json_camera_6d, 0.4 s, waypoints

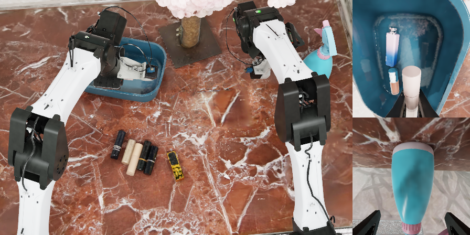R 322 -149 1192, 81 13 58, -14 -91 40, 87. L -155 -109 1215, 6 13 99, -11 99 -13, 18. Camera 1149, 0 -40 -92
{"right": {"position": [0.322, -0.149, 1.192], "rotation": [-0.575, 0.404, 0.712, -0.140, -0.905, 0.401], "gripper": 0.087}, "left": {"position": [-0.155, -0.109, 1.215], "rotation": [0.992, 0.105, -0.076, -0.114, 0.986, -0.125], "gripper": 0.018}}

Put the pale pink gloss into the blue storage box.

{"right": {"position": [0.322, -0.148, 1.192], "rotation": [-0.577, 0.402, 0.711, -0.141, -0.907, 0.397], "gripper": 0.088}, "left": {"position": [-0.152, -0.117, 1.248], "rotation": [0.986, 0.136, -0.093, -0.145, 0.985, -0.089], "gripper": 0.000}}
